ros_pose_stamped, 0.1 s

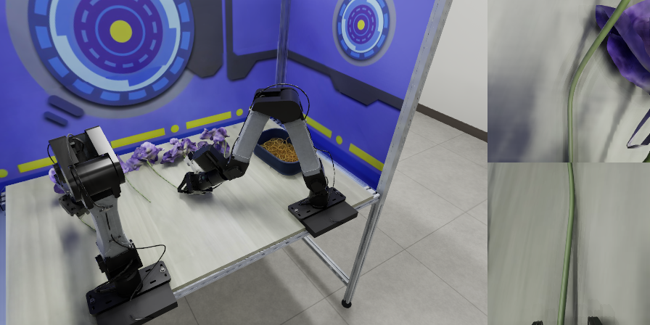R 288 47 21, 60 55 -58, 20 -81 -55, 26. L 291 364 61, 35 15 -93, 38 -93 -1, 24. Camera -581 316 765, 70 -41 -58, -51 -86 0
right_pose: {position: {x: 0.2881, y: 0.0474, z: 0.0206}, orientation: {x: -0.890, y: 0.003, z: -0.336, w: 0.309}}
right_gripper: {position: 0.0263}
left_pose: {position: {x: 0.2907, y: 0.3643, z: 0.0613}, orientation: {x: -0.963, y: -0.188, z: -0.188, w: 0.041}}
left_gripper: {position: 0.0237}

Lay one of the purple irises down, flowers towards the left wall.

right_pose: {position: {x: 0.2805, y: 0.0279, z: 0.0514}, orientation: {x: -0.887, y: 0.010, z: -0.342, w: 0.309}}
right_gripper: {position: 0.0265}
left_pose: {position: {x: 0.2942, y: 0.3625, z: 0.0291}, orientation: {x: -0.965, y: -0.191, z: -0.174, w: 0.031}}
left_gripper: {position: 0.0242}
